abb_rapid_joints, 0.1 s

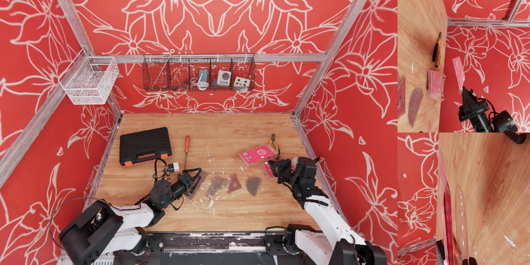R joints -6 56 23 1 -24 76, 303 -270 129, 82 32 -47, -44 -17 -88, 1. L joints -40 72 8 59 10 -89, 235 63 152, 64 -77 -7, 5 -5 100, 59. Camera -133 58 875, 64 0 -77, 0 -100 -1
T_ROB_R: MoveAbsJ [-6.0,55.9,22.9,0.9,-23.5,75.6], vmax, fine, tool0;
T_ROB_R: g_MoveTo 0.9;
T_ROB_L: MoveAbsJ [-40.1,72.1,8.3,59.0,10.3,-89.3], vmax, fine, tool0;
T_ROB_L: g_MoveTo 59.1;

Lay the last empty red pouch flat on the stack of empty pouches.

T_ROB_R: MoveAbsJ [-26.9,57.9,23.5,-10.3,-35.5,59.5], vmax, fine, tool0;
T_ROB_R: g_MoveTo 0.0;
T_ROB_L: MoveAbsJ [-48.7,68.1,5.9,52.6,0.2,-88.3], vmax, fine, tool0;
T_ROB_L: g_MoveTo 59.8;
